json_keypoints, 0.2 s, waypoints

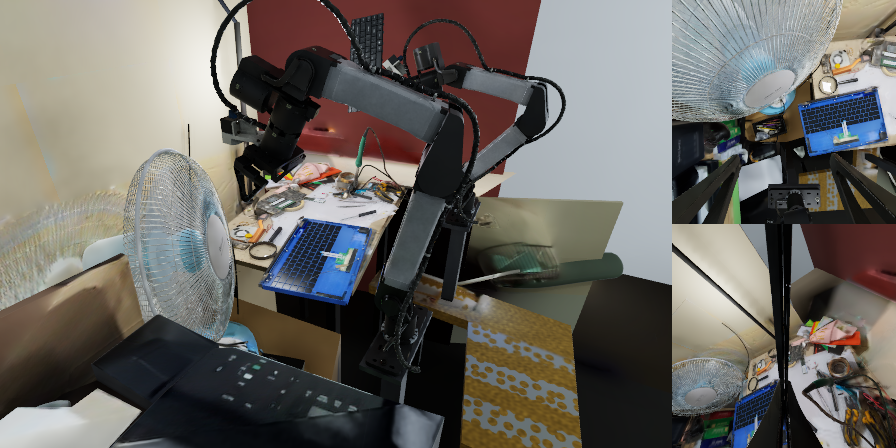R 308 -281 345, 92 20 -34, -1 -85 -53, 4. L 280 353 305, 46 -1 -89, 1 -100 1, 92. Camera -159 897 606, 40 -77 -49, -89 -46 0
{"right": {"points": [197.9, -305.2, 386.1, 308.4, -271.2, 351.7, 308.0, -291.5, 339.0]}, "left": {"points": [224.0, 354.1, 410.9, 280.3, 297.2, 305.3, 279.2, 409.5, 303.9]}}

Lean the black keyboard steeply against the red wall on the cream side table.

{"right": {"points": [207.4, -332.2, 392.6, 317.6, -295.7, 360.3, 318.7, -313.2, 350.6]}, "left": {"points": [223.8, 354.2, 411.0, 280.0, 296.9, 305.4, 279.0, 410.0, 304.0]}}
